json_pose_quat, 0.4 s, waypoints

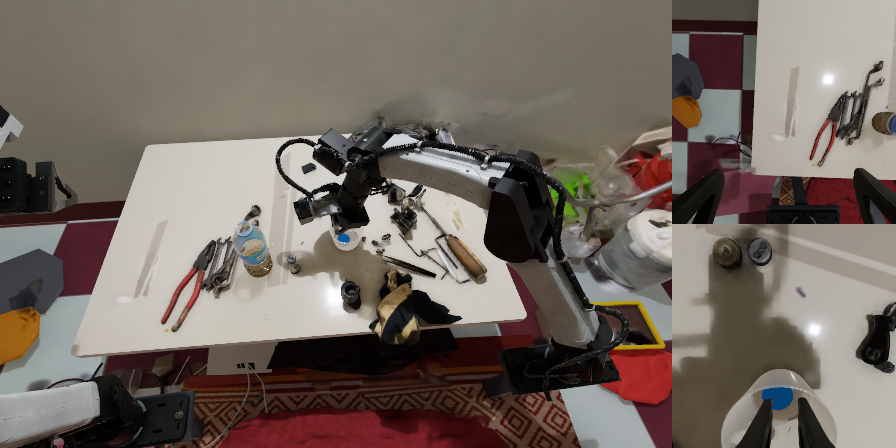R 333 -10 60, -2 27 -96, 99 15 2, 18. L 272 445 307, 45 -1 -89, 0 -100 0, 94. Camera -77 43 691, 55 -7 -83, -12 -99 0
{"right": {"position": [0.333, -0.010, 0.060], "rotation": [0.099, -0.646, -0.751, -0.097], "gripper": 0.018}, "left": {"position": [0.272, 0.445, 0.307], "rotation": [0.003, 0.973, -0.001, 0.232], "gripper": 0.094}}

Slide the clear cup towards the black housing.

{"right": {"position": [0.333, 0.000, 0.041], "rotation": [0.101, -0.612, -0.781, -0.073]}}
